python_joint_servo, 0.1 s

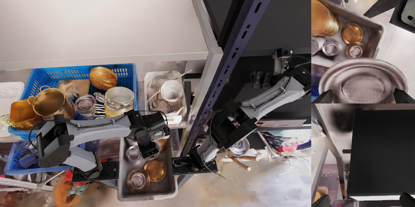R joints -65 90 97 -62 -49 -49, 270 -505 773, 84 -1 -54, -1 -100 1, 92. L joints -69 82 54 -54 10 0, 71 -21 534, -10 -17 -98, -93 -33 16, 81. Camera -175 -36 1307, 53 -3 -85, -7 -100 0
right.servo_j([-1.139, 1.568, 1.689, -1.089, -0.855, -0.860])
right.gripper.move(0.092)
left.servo_j([-1.203, 1.431, 0.945, -0.945, 0.176, 0.003])
left.gripper.move(0.081)

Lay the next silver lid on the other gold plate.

left.servo_j([-1.218, 1.597, 0.905, -0.805, 0.187, 0.014])
left.gripper.move(0.092)
